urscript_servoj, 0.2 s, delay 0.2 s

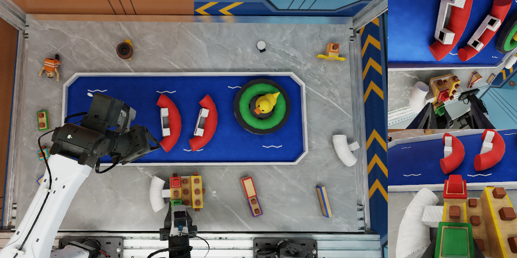R joints 89 106 59 -30 56 83, 148 35 69, 83 11 -54, 5 -99 -13, 31. L joints -19 104 91 -71 32 -41, 316 105 161, -8 -54 -84, 38 -79 47, 51. Camera 301 -10 860, 10 -1 -100, 1 -100 1
servoj([1.5490, 1.8480, 1.0347, -0.5267, 0.9784, 1.4422]) # right
rq_move(170) # right
servoj([-0.3316, 1.8218, 1.5944, -1.2405, 0.5663, -0.7205]) # left
rq_move(117) # left

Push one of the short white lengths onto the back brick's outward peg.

servoj([1.5510, 1.8783, 1.0168, -0.6072, 1.0538, 1.4592]) # right
rq_move(255) # right
servoj([-0.3312, 1.8209, 1.5960, -1.2586, 0.5590, -0.7191]) # left
